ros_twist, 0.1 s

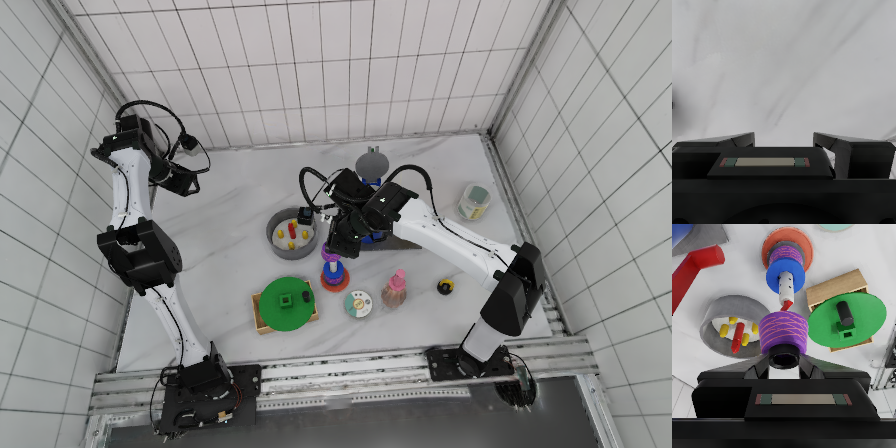R 253 12 197, 13 45 -88, -97 26 0, 29. L 479 385 166, 30 -17 -94, 51 86 0, 56. Camera -121 13 933, 50 -2 -86, -7 -100 -2

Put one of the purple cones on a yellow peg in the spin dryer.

right_twist: {linear: {x: 0.000, y: 0.000, z: 0.000}, angular: {x: 0.00, y: 0.00, z: 0.00}}
right_gripper: {position: 0.022}
left_twist: {linear: {x: 0.000, y: 0.000, z: 0.000}, angular: {x: 0.00, y: 0.00, z: 0.00}}
left_gripper: {position: 0.056}
